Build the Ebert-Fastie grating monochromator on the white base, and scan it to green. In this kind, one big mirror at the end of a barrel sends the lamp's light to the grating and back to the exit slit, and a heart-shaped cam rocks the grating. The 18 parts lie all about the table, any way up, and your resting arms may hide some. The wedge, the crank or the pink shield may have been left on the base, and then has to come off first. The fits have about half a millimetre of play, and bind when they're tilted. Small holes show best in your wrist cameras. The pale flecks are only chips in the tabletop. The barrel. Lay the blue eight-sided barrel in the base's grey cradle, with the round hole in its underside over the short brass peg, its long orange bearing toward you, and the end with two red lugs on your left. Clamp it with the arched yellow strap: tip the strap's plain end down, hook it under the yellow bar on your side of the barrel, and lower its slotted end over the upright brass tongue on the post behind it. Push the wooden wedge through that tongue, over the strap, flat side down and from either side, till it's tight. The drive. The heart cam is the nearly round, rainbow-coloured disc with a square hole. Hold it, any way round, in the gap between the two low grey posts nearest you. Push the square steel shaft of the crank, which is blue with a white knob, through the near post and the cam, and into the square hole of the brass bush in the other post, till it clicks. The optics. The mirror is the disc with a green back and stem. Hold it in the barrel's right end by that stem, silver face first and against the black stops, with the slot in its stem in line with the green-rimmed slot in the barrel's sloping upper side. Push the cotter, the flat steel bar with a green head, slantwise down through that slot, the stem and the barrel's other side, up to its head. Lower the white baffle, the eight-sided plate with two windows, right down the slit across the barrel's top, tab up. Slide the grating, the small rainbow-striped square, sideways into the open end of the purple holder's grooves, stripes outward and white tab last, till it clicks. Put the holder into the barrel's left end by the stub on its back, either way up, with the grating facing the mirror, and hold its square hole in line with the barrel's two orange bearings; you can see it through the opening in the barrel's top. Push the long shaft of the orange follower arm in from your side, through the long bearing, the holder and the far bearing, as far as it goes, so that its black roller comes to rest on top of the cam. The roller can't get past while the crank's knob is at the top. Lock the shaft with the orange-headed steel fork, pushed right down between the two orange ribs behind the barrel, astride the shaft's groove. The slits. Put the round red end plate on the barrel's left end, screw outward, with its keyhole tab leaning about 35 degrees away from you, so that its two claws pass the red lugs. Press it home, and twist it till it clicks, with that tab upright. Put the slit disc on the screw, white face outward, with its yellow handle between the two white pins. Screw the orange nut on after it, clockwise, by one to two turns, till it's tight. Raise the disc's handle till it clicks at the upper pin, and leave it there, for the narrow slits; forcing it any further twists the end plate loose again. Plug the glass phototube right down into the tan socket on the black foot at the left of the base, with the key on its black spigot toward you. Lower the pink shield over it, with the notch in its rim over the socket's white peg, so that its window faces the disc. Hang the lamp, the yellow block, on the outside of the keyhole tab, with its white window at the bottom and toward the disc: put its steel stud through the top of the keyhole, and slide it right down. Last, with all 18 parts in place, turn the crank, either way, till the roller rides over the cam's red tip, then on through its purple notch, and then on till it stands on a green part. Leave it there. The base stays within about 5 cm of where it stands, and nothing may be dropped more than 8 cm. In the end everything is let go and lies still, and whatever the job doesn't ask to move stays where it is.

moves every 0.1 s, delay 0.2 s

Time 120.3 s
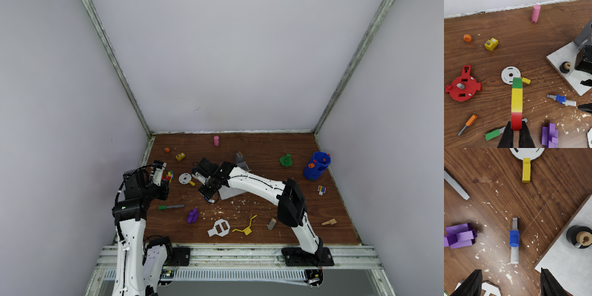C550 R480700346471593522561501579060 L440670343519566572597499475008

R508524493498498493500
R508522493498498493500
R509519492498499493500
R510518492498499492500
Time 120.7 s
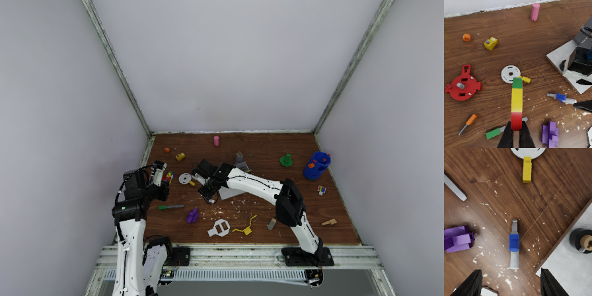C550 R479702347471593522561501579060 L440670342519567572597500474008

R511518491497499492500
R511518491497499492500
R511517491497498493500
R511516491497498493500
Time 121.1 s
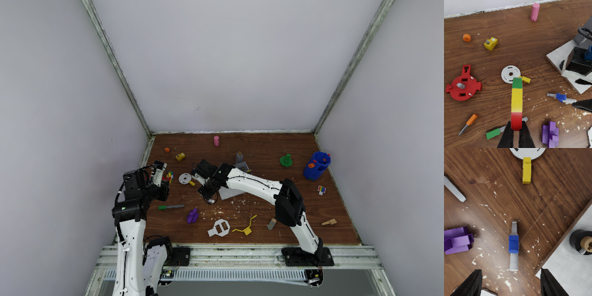C550 R479703347471593522561500579060 L440670342519567572596500474008

R510516491497498493500
R510516491497499493500
R511516491497499493500
R511516491497499493500
R511516491497499493500
R511516491497499493500
R511516491497499493500
R510515491498499493500
R508512493498499494500
R504507495499499496500
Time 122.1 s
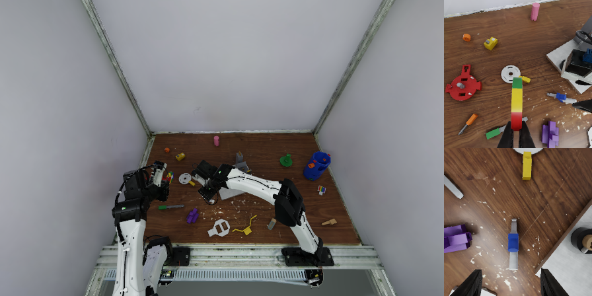C550 R480704346473594521561500579060 L440671342519567572596500474008

R503504497
R502502498
R502501498
R502501498
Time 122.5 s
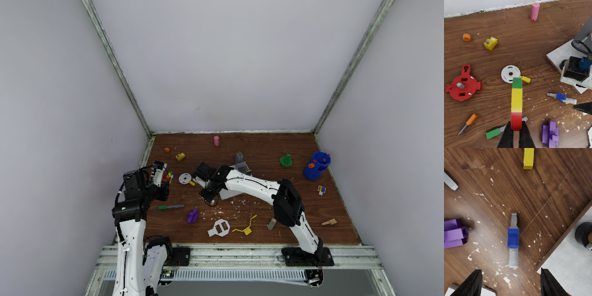C550 R481707345476595520561499579060 L440671342519567572596500474008

R502501498
R502501498
R502501498
R502501498
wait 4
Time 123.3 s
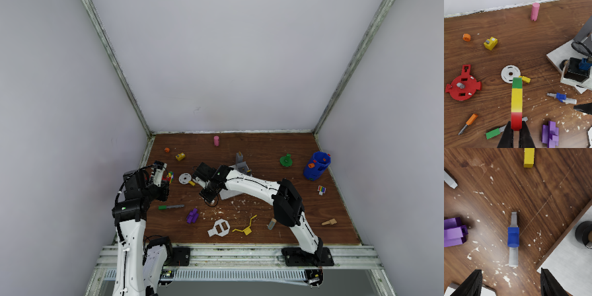C550 R481707345477595520561498580060 L440671342519567572596500474008

R498508502500499500481
R495515504500499500481
R492521505500499500490
R491523506
R492518506
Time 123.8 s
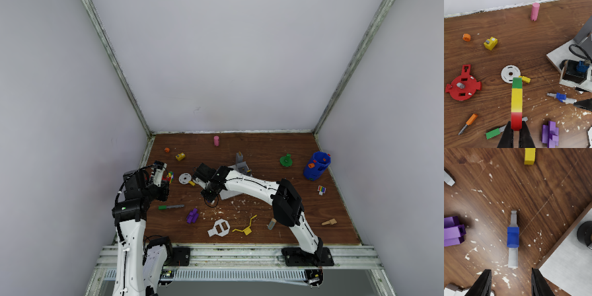C550 R481709345478596519560498580041 L440671342519567572596500474008

R492512506
R492508506
R492508506
R493510505
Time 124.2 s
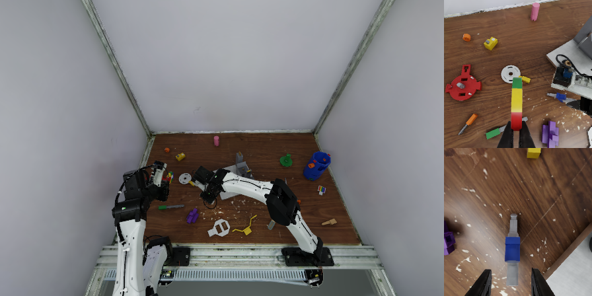C550 R480715346479596519559498580041 L440671342519567572596500474008

R494509505
R495509505
R495508505
R495507505
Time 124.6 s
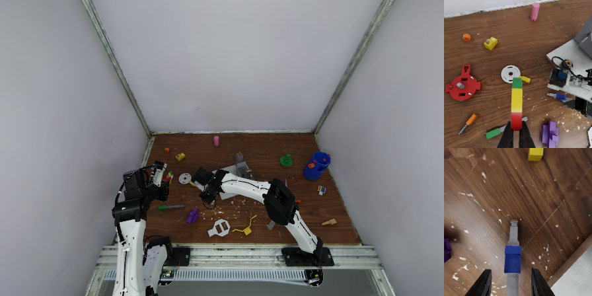C550 R479718346478596519559498580041 L440671342519567572596500474008

R496506504
R497504503
R497502503
R497501503
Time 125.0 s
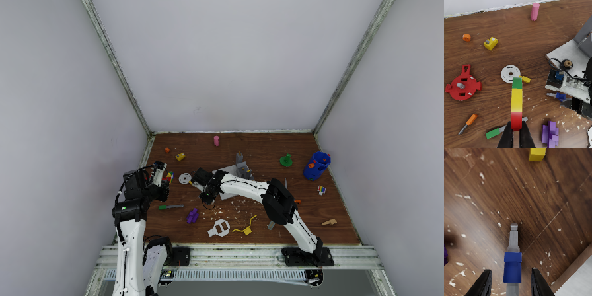C550 R479719347478596519559498581041 L440671342520567572596500474008

R497500503
R497501503
R497501503
R497501503
R497500503
R498501503
R498501503
R498500503
R498500503
R499501502
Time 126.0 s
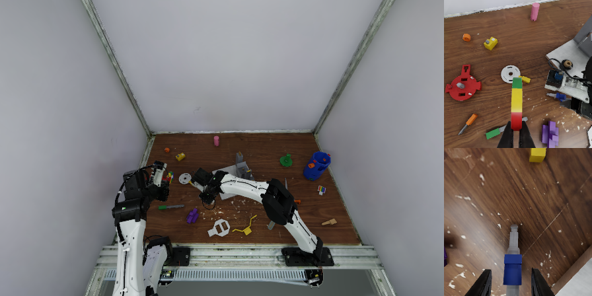C550 R478720347478596519559498581041 L440671342520567572596500474008

R499501502
R499501503
R499500503
R498500502
R498500502
R499500503
R498500502
R499500503
R499500503
R498500502
R498500503
R499500502
R498500502
R498500503
R499500503
R499500503
R498500503
R498500503
R498500503
R498499503
R498499503
R498499502500501501466
R498498503500501501466
R498498503500501501483
R498498502500501501492
R498498503500501501492
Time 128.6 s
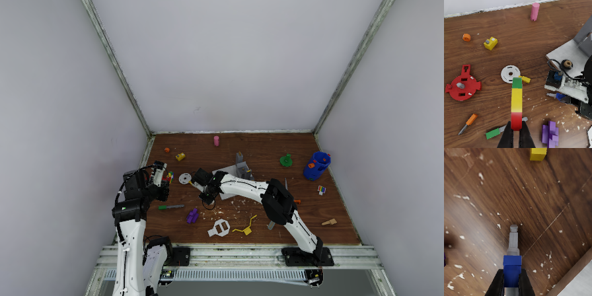C550 R478720347478596519559498581016 L440671342520567572596500474008

R498498503500501501492
R498498503
R498498503
R498498503
R498498503
R499498502
R499498501
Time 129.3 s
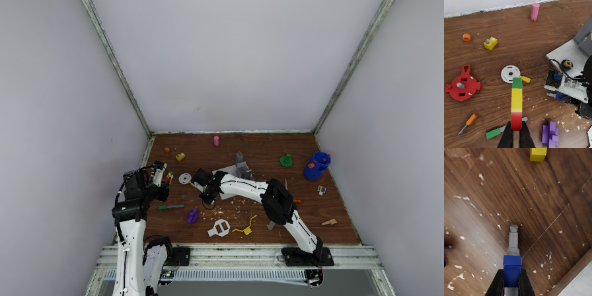C550 R478720347478596519559498581015 L440671342520567572596500474008

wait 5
R500490500
R500481500
R500474500
R501470499
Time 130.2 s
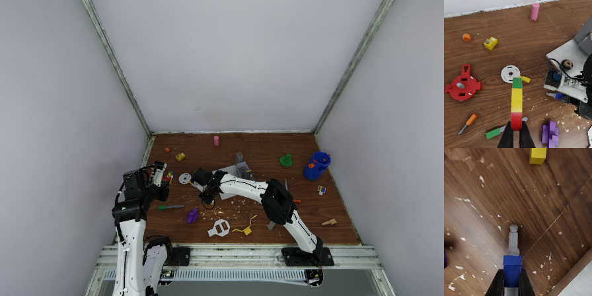C550 R478719347478596519559498580015 L440671342520567572596500474008

R500464499502500503490
R498458500504500506490
R496451502506500509490
R496451503506500510490
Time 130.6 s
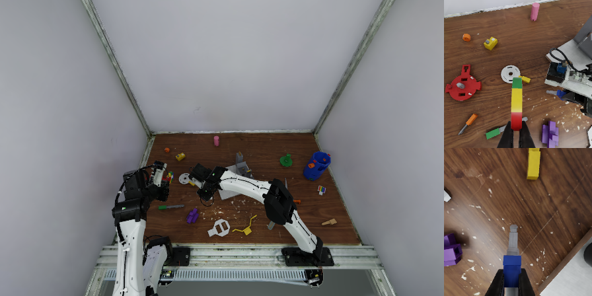C550 R476712348476595520559498580015 L440671342520567572596500474008

R495439503508500513490
R495434502509500514490
R495430501510500514490
R495441501509500512490
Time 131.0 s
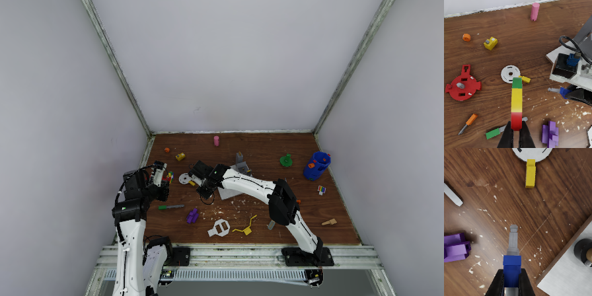C550 R476705348472593523559498580015 L440671342520567572596500474008

R497441500509500512490 L507506496498502497493
R500440497509500512490 L514513491495504493493
R502434495510499513490 L520520487492506490493
R501441494509499512490 L518517489492505491493
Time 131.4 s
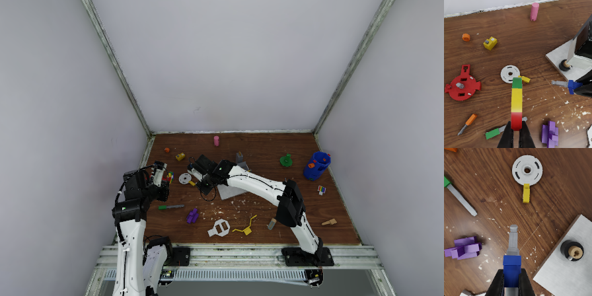C550 R475692349464589528560499580015 L440671342521567572596499473008

R503440492509499512490 L521518491493506491493
R505442491509499512490 L524519494493507490493
R507439490510500512490 L528524494493509488493
R506447491509500511490 L521516497495507491493
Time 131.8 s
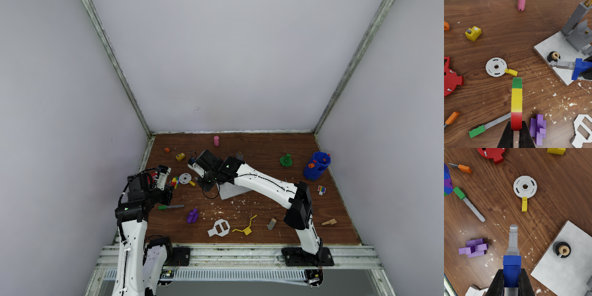C550 R476679348457584533560499580016 L446677339530570565594490468008

R509447490509500511490 L522512502498508491493
R512449489509500511490 L525510506499509491493
R515446488509501511490 L529514506499511490493
R512453489508501510490 L523510506500508492493
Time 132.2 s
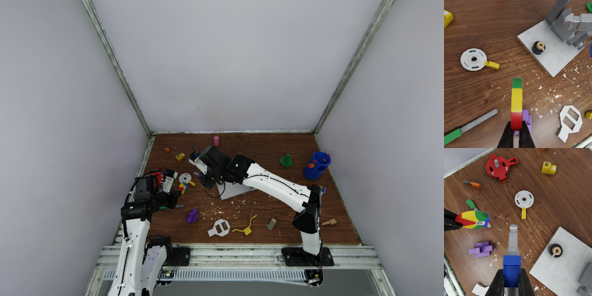C550 R477667346450578538560499580016 L452684336541571557590479461008

R514452488508501511490 L523505509502509492493
R518453487508501511490 L525502512505511492493
R522450485508501511490 L530503513505513492493
R517455488508501510490 L523503511504510493493
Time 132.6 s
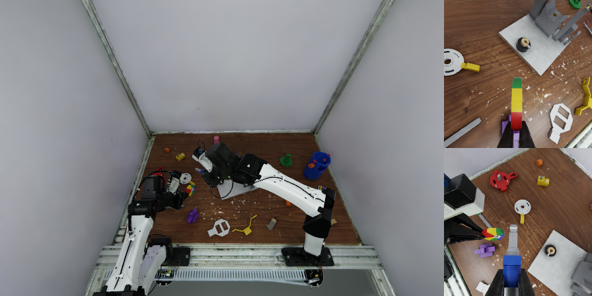C550 R481656344446572542560499580016 L459688337552569550583472452008

R520455487508502511490 L524498513506510494493
R524459486508502511490 L525496515508511494493
R528458484508503511490 L530497515509513494493
R522460487507502511490 L522497513508510495493
